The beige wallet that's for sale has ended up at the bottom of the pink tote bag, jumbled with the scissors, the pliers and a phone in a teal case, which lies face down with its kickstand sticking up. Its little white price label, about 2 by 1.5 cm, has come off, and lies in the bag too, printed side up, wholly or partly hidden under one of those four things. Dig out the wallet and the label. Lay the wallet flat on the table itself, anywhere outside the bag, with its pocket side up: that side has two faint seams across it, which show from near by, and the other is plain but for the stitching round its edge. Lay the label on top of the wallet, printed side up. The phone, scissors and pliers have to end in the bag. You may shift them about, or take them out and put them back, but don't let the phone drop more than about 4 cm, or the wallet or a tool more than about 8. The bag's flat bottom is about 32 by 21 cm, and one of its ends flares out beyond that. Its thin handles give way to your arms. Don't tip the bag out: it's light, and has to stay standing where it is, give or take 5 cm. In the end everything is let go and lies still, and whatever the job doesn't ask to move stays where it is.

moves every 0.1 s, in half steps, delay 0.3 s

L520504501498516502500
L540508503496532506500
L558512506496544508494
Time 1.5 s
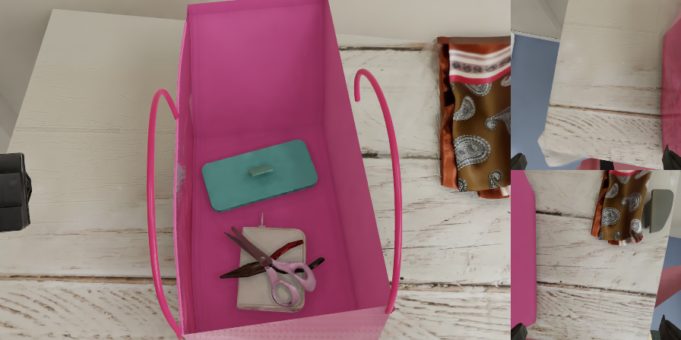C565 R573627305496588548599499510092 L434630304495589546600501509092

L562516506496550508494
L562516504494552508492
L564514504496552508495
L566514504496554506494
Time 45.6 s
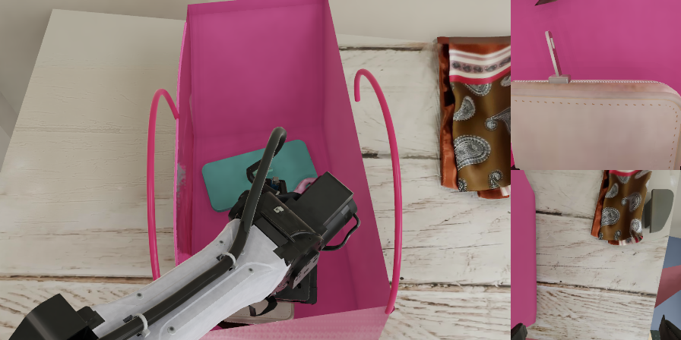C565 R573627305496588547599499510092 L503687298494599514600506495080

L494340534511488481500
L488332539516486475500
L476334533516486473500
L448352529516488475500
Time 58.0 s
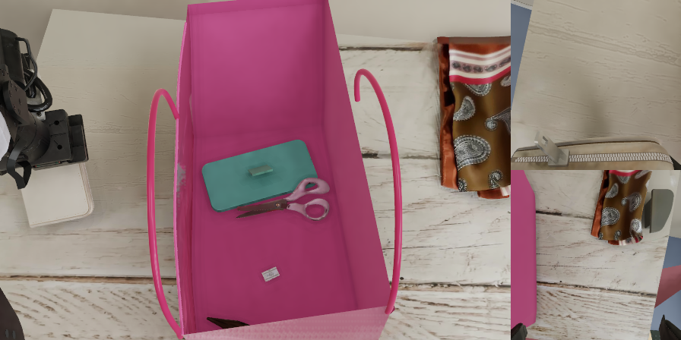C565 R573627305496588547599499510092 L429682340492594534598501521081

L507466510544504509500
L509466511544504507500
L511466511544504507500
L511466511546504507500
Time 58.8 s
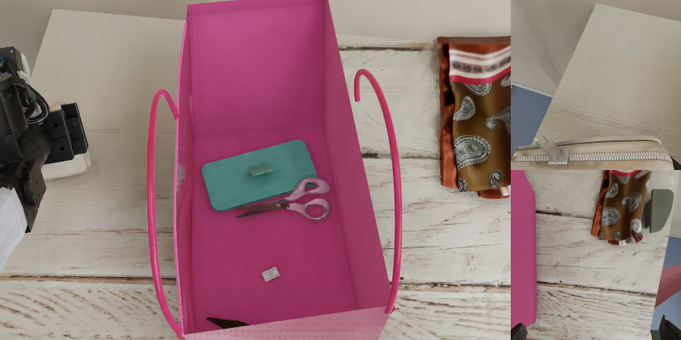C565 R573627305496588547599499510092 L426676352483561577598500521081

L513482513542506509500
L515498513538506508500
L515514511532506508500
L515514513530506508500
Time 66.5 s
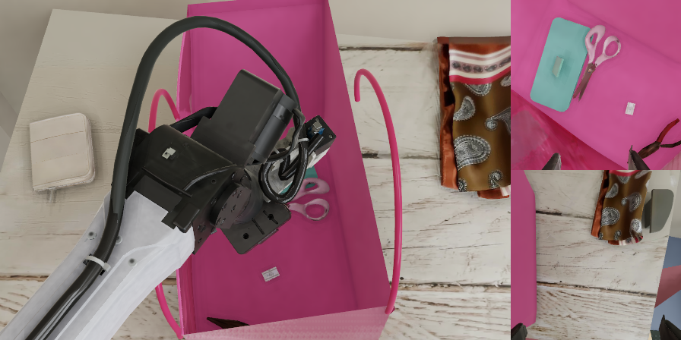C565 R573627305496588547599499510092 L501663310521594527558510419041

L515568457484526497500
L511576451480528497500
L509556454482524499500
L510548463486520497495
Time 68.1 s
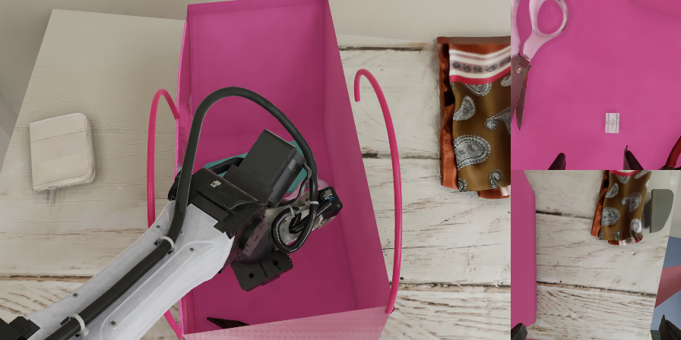C565 R573627305496588547599499510092 L503689304522597512544501410037

L506508472494508496500
L506506474494508496500
L506506474494508496500
L506506474494508496500
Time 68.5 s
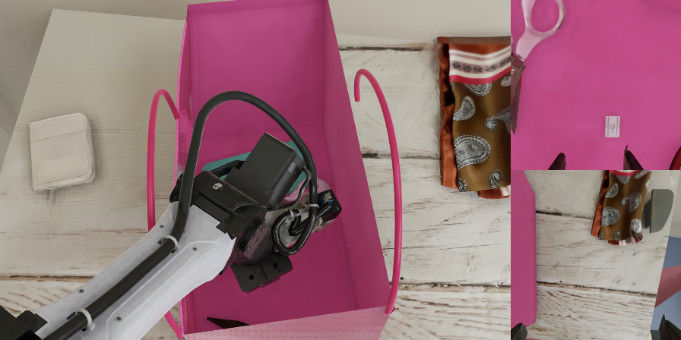C565 R573627305496588547599499510092 L503690304522597512544501410037

L506506474494508496500
L506504474494508496500
L506504474494508496500
L505504476494508496500
L505504476494508496500
L506504474494508496500
L506504474494508496500
L510506465494504496500
L513506457494500496500
L515504453494498496500
L510498461496496496500
L505492478
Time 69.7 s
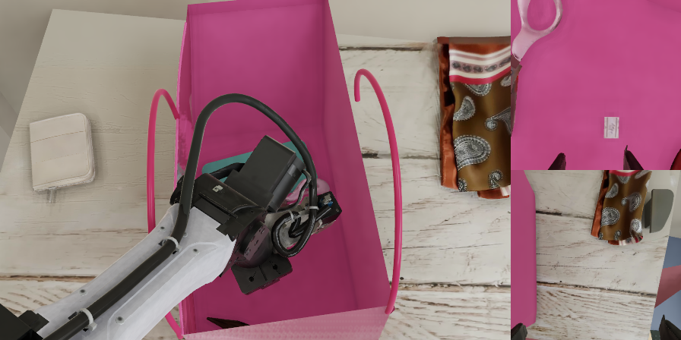C565 R573627305496588547599499510092 L503692302521597510544500410037

L501490490
L500488498
L500488502500504494500
L502488500500504494500
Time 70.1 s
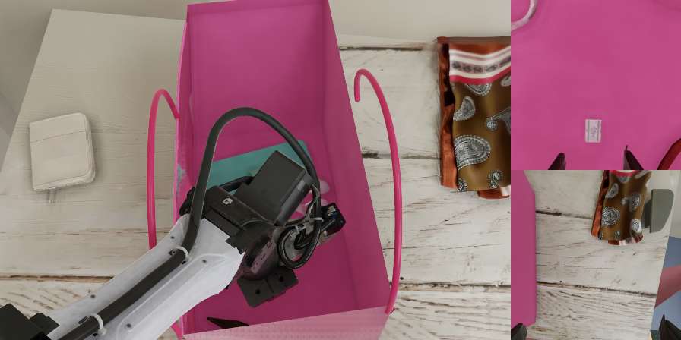C565 R573627305496588547599499510092 L504693300521597509546498411037

L502488500500504494500
L506488496500506494500
L508488497500506494500
L508488497500506494500
L508488497500506494500
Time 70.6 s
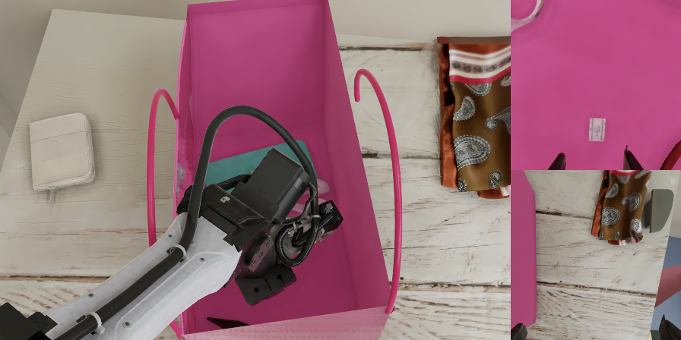C565 R573627305496588547599499510092 L503693301521597509547498412037

L506488496500506494500
L508488497500506494500
L506488496500506496500
L506488496500506494500
L508488497500504494500
L508488497500504494500
L508488497500504494500
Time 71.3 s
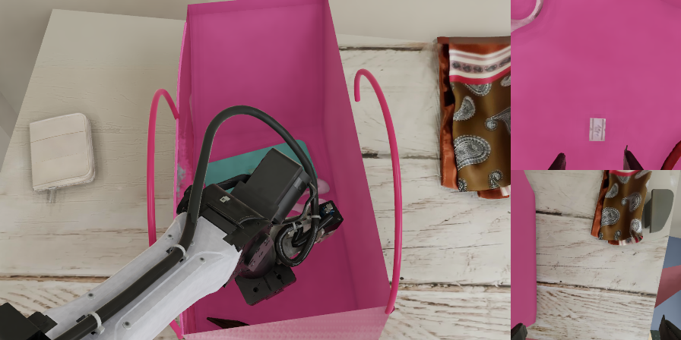C565 R573627305496588547599499510092 L503693301521597509546499411037

L508488497500504494500
L510492493500504494500
L515496491500504494500
L510510495
L502522494
L497534488
L493544478492504501500
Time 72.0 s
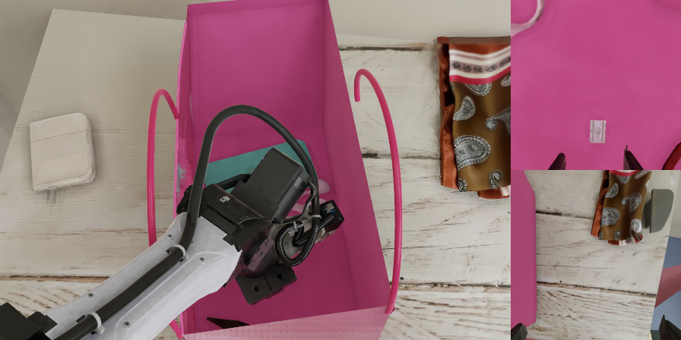C565 R573627305496588547599499510092 L505693302523597511546500411037

L491544477492504503500
L491534477492504503500
L491530477492504501500
L493530480492502501500
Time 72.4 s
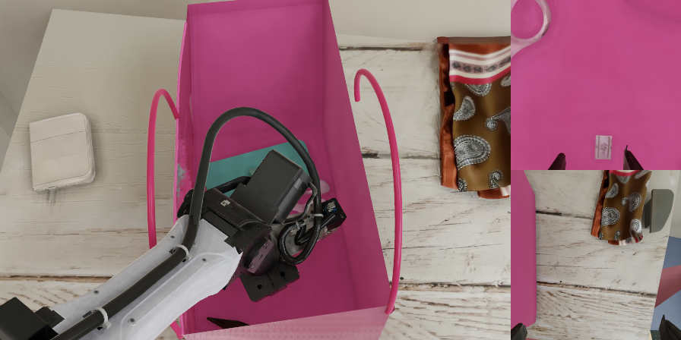C565 R573627305496588547599499510092 L505696303524596513546500411037

L493534478492502501500
L491536477492502501500
L491532477492502501500
L491526477492502501500
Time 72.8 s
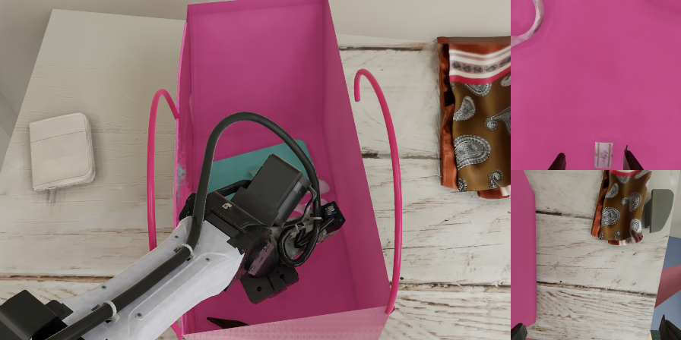C565 R573627305496588547599499510092 L505698303524596513545500411037

L491522479492502501500
L491520479492502501500
L491520479492502501500
L491520479492502501500
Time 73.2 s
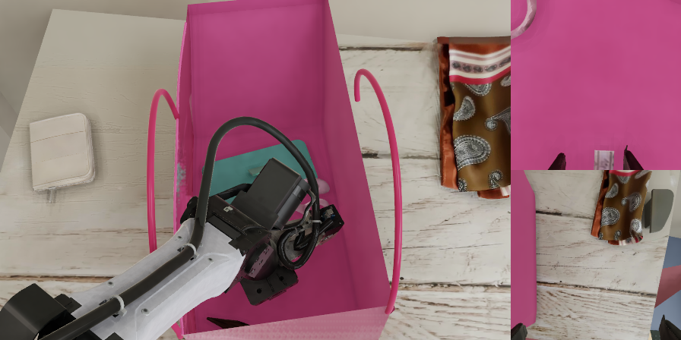C565 R573627305496588547599499510092 L505700303524596512545500411037

L493520480492502501500
L491520479492502501500
L491518479494502502500
L491518479494502504500
L491518479494502504500
L491518479494502504500
L493518480494502504500
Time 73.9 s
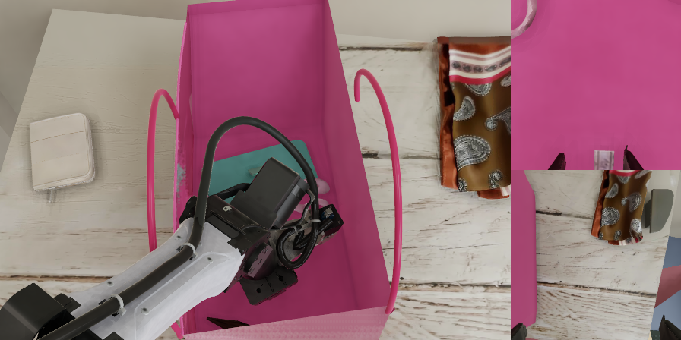C565 R573627305496588547599499510092 L505700303525596512545500411037

L491518479494502504500
L491518479494502504495
L491518479494502504495
L491518481494502504495
L489518481496502506495
L489518483496502506495
L489518485496502506495
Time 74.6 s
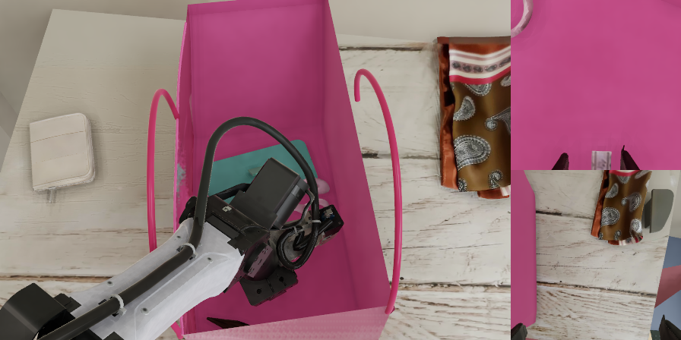C565 R573627305496588547599499510092 L506700302525596511545498411032

L489518485496502506495
L489518485496502506495
L487518485496502506495
L487518485498502508495
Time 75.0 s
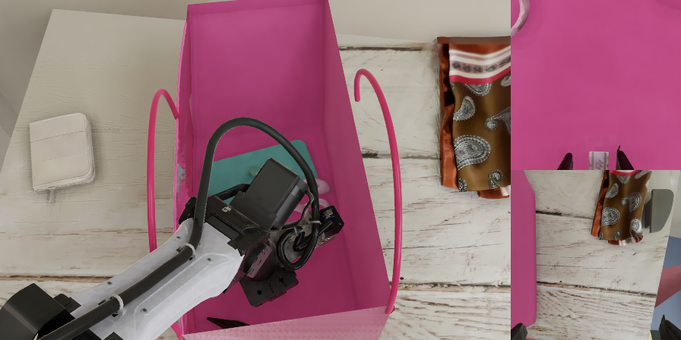C565 R573627305496588547599499510092 L506700302526596511545498411025

L487518485498500508495
L487518487496500508495
L487518487496500508495
L487518487496500508495
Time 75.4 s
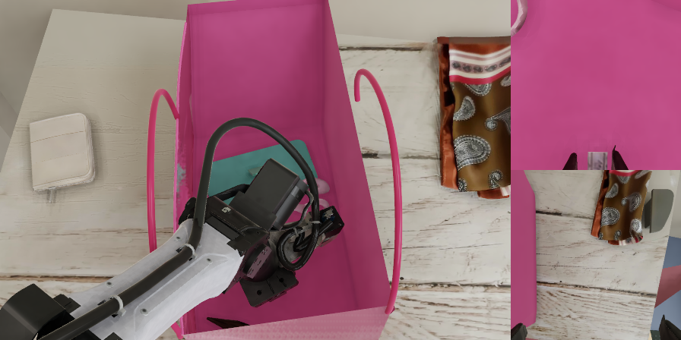C565 R573627305496588547599499510092 L506700302527596511545498411019

L487518487496500508495
L487518487498500508495
L487518487498500508495
L487518487498500508495
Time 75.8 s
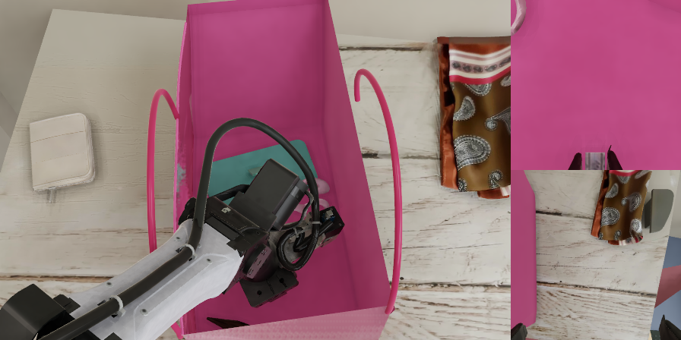C565 R573627305496588547599499510092 L506700302527596510545497411014

L487518487498500508495
L486492493498500508509
L488468497498500508500
L494442506498500506500
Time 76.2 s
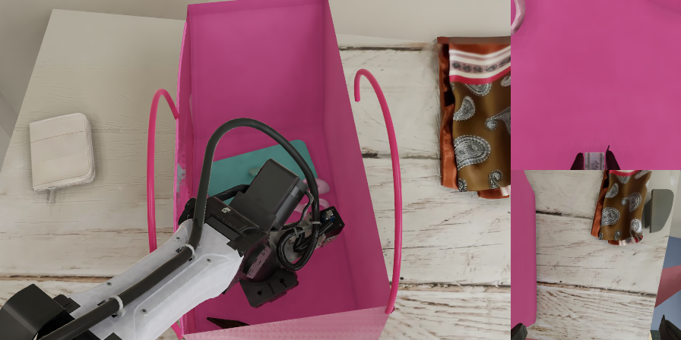C565 R573627305496588547599499510092 L506700302527596510545497411012

L507418520
L520424533512502493500
L518442531515502491500
L509458519510500495500
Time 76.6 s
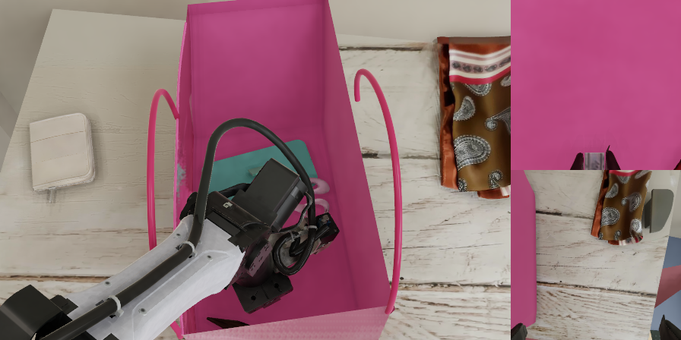C565 R573627305496588547599499510092 L503697298520598503545494411013

L509460519510500495500
L511460519510500493500
L513460519510500493500
L513458519510500493500
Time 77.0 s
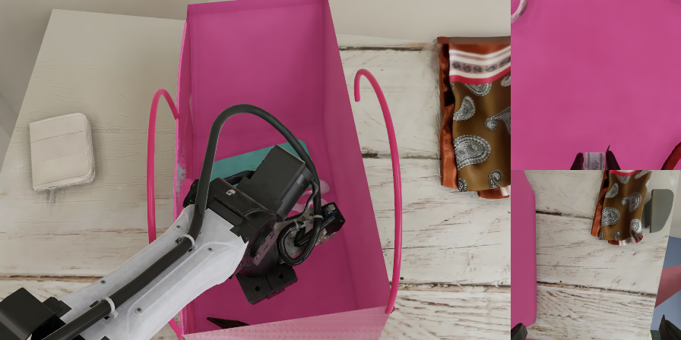C565 R573627305496588547599499510092 L504695300520598505545495411013

L513458519510500493500
L513458519510500493500
L513460519510500493500
L513460519510500493500
L511464517508500493500
L507470512508500495500
L507470512506500494500
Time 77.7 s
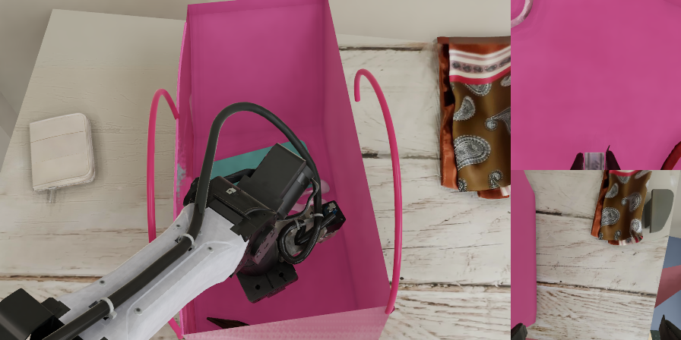C565 R573627305496588547599499510092 L504694301521598506545496411013

L507472510506500494500
L507472510506500494500
L507472512508500495500
L507472512508500495500
L507472512506500494500
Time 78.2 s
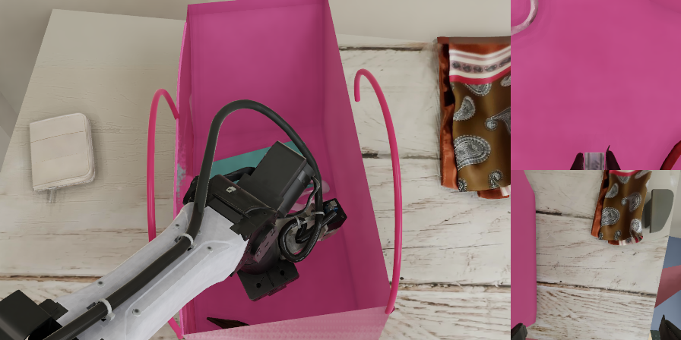C565 R573627305496588547599499510092 L504693301521598506545496411013

L507472510506500494500
L507472512506500494500
L507472510506500494500
L507472510506500494500
L498428524510492497500
L492382538512486501500
L488346557516478499500
L488336569520474499500
L474344566516470499500
L464356564514470499500
L446376563512466499500
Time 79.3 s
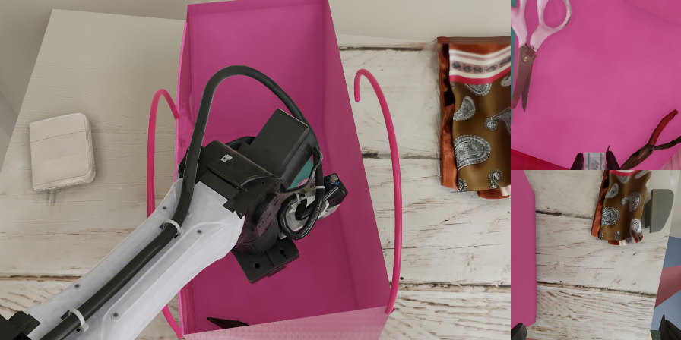C565 R573627305496588547599499510092 L502675306516598508551499414013

L434396562510464499500
L427424554506466496500
L429444548506470494500
L429458540504474494500
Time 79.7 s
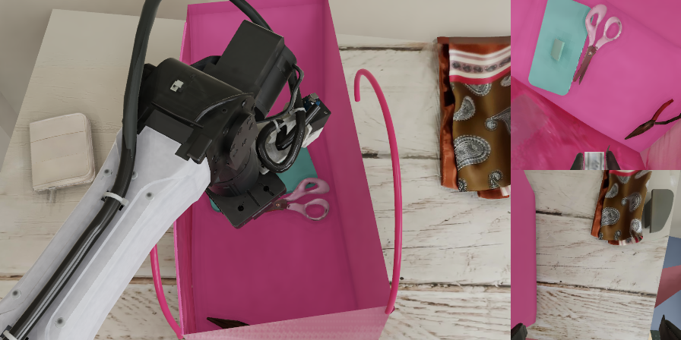C565 R573627305496588547599499510092 L494652315514598517565504424013

L456474527502482496500
L454488529500482494500
L446498531500480494500
L428502536498476494500
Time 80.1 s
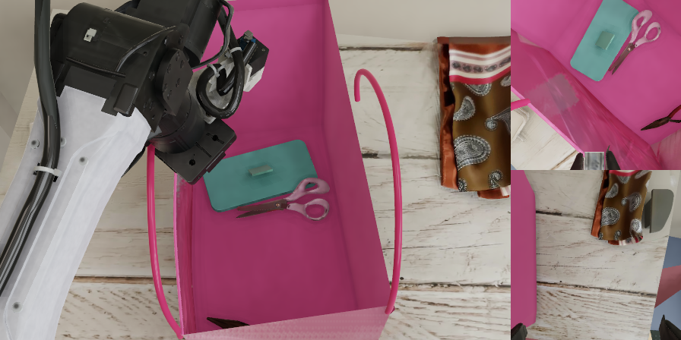C565 R573627305496588547599499510092 L481644322512597522576505435013

L452500527500484494500
L458510527498486494500
L456522531498486494500
L441534540498482494500
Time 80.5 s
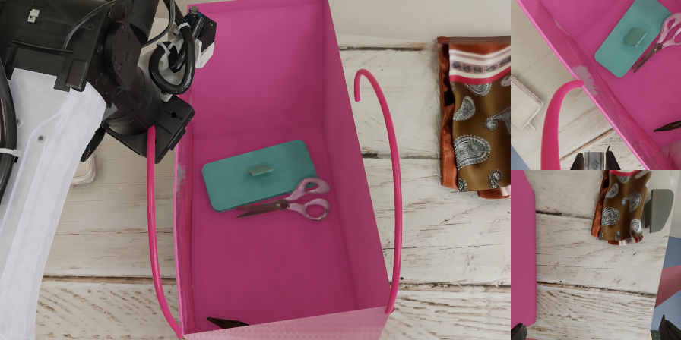C565 R573627305496588547599499510092 L470644327510597523584504446013

L458530529496488494500
L461542522492488496500
L458552523492488494500
L446562527492484494500
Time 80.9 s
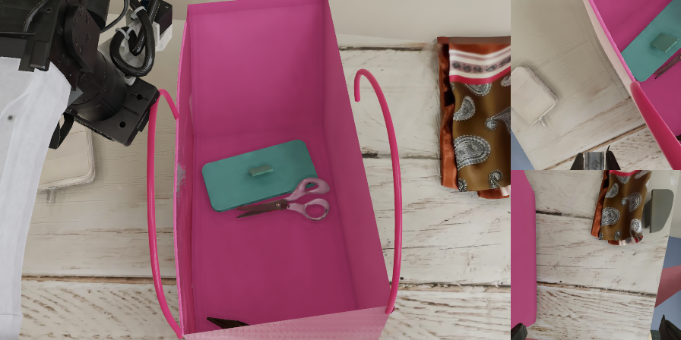C565 R573627305496588547599499510092 L461647332509596525589504454013

L459554517492488496500
L461554516492488496500
L459554519494488494500
L444562525494482494500
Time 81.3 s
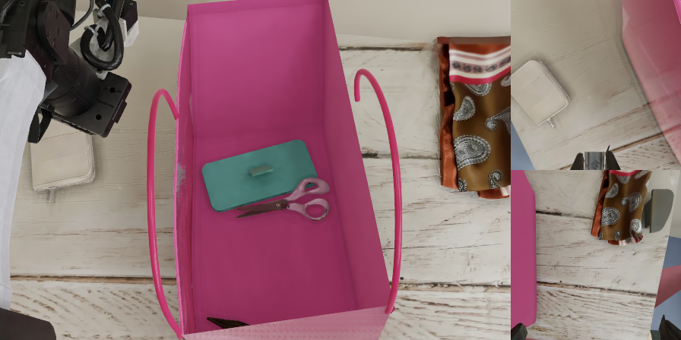C565 R573627305496588547599499510092 L453654336508597524593502462013

L457554515492486496500
L459554515494486496500
L457556519498484494500
L442564522496480494500
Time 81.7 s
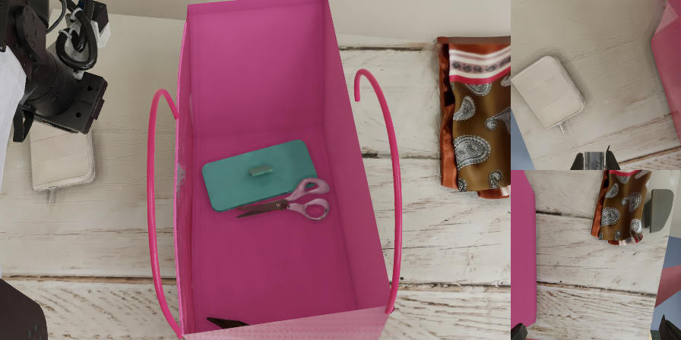C565 R573627305496588547599499510092 L445661340506597523595501470013

L457556511492484494500
L461560512494484494500
L461560518498484494500
L453568517498480494500
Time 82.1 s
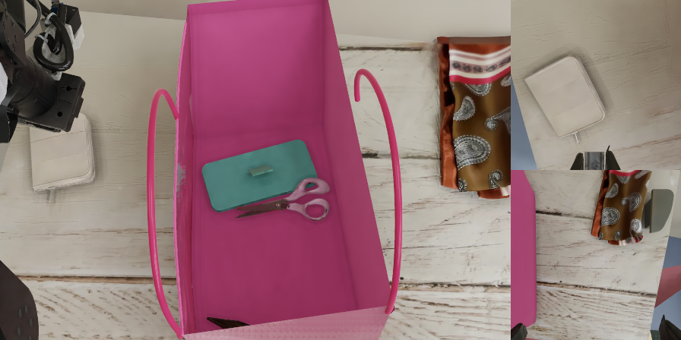C565 R573627305496588547599499510092 L436669344505597524598501478013

L463584508494484494500
L480586501494490494500
L494578496494494494500
L500566494494496494500
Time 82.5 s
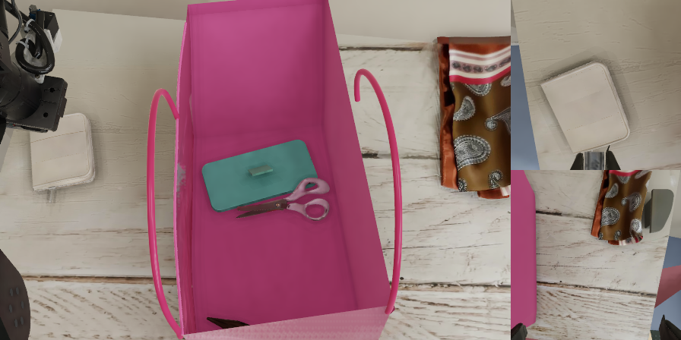C565 R573627305496588547599499510092 L428677348503596527599501486013

L502556492494496494500
L502550492494496494500
L502544492494496494500
L502536494496496494500
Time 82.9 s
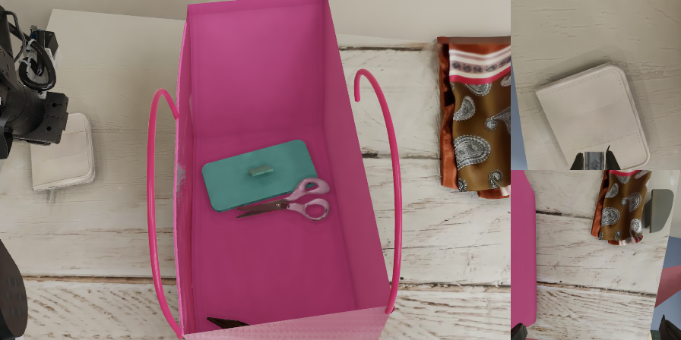C565 R573627305496588547599499510092 L427686348503596526599501487013

L502532494496496494500
L502532494496498494500
L502536494496498494500
L504538494496498494500
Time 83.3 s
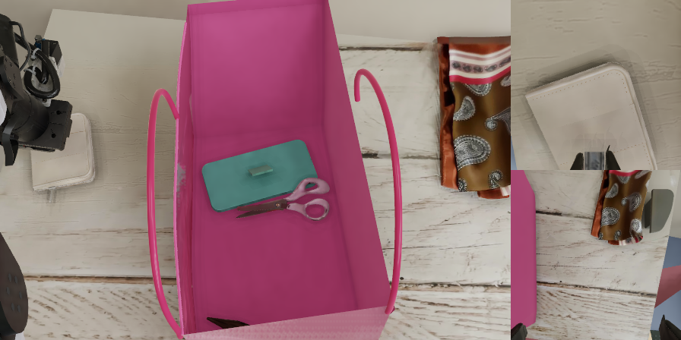C565 R573627305496588547599499510092 L427690348503597526599501488013

L504536492496498494500
L504528492496498494500
L504522492496498494500
L504518494496498496500
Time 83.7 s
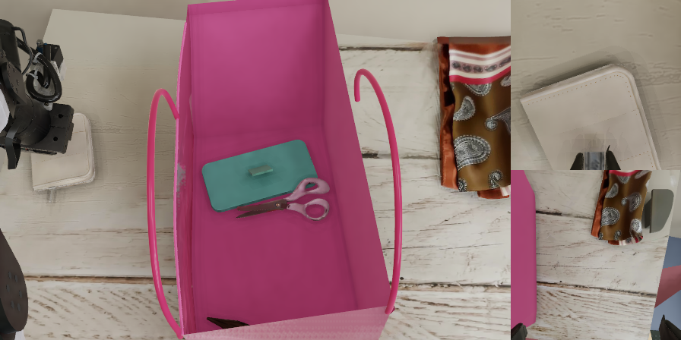C565 R573627305496588547599499510092 L427693348503597526599501488013

L504518494496498496500
L504518494496498496500
L504518494496498496500
L504518494496498496500
L504516496496498496500
L502510498
L502504500
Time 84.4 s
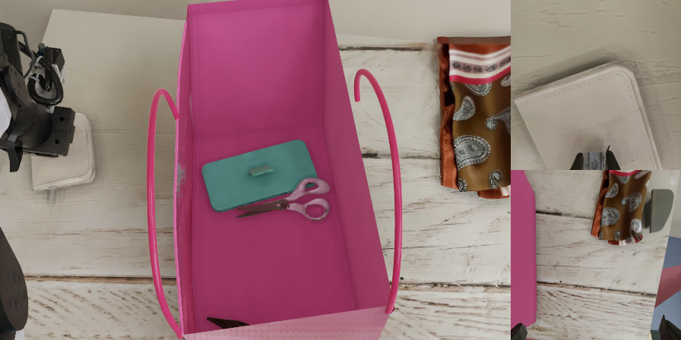C565 R573627305496588547599499510092 L427694347503597525599500488013

hold
hold
L500502500500500498514
L500500500500500498505
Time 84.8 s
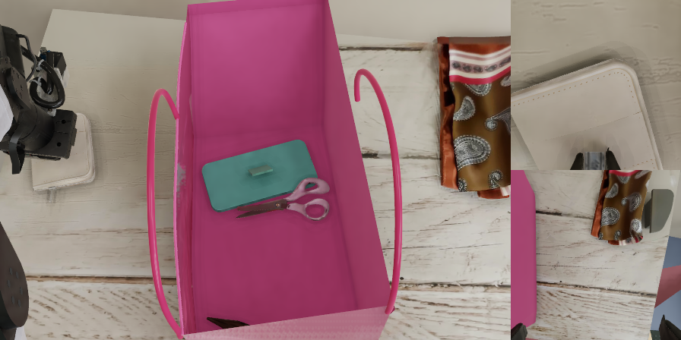C565 R573627305496588547599499510092 L428695347504597524599499489013

L502500500500500498518
L504500500500500498514
L502472498500500498509
L502444498
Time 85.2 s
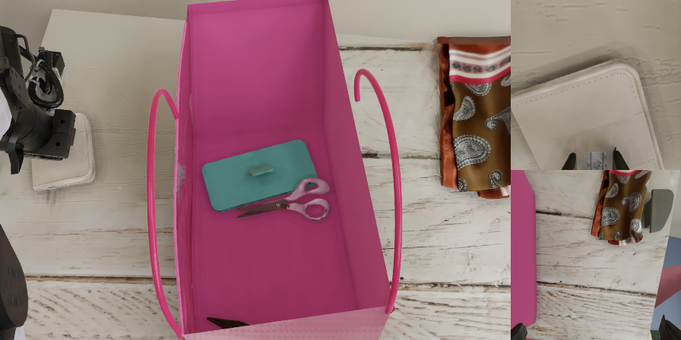C565 R573627305496588547599499510092 L427695347504597524599499489027

L502410498
L500378506510500503500
L500372498514500503500
L503374488518500503500
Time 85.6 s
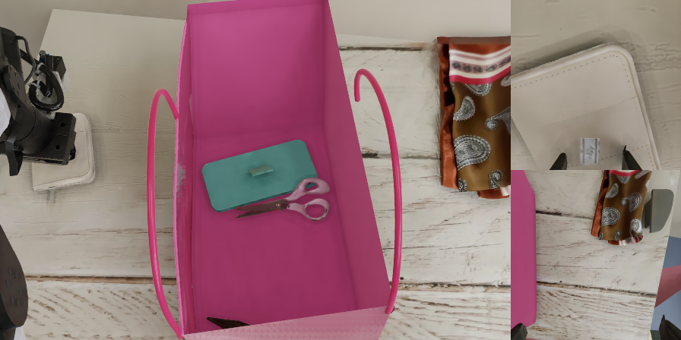C565 R573627305496588547599499510092 L428693344506598518599496489035

L503396488520500505500
L501422490518500505500
L501448486512500503500
L503466480508500502500
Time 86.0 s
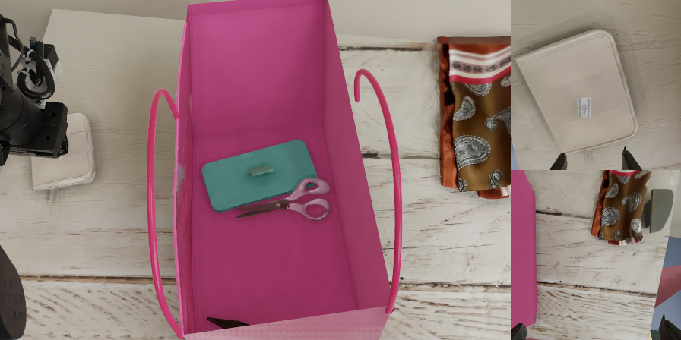C565 R573627305496588547599499510092 L429681341506598519599496489035

L503470478506500502500
L501466482508500502500
L501462488510500503500
L498462494512500503500
